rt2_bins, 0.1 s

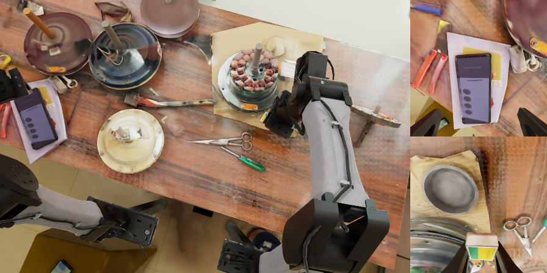R 380 -125 74, 3 15 -99, -98 21 0, 31. L 233 535 124, 15 13 -98, 66 -75 0, 92. Camera 156 0 760, 19 5 -98, 29 -96 0

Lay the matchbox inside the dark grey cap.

0 134 122 122 126 127 124 182 128 128 128 128 128 128 0
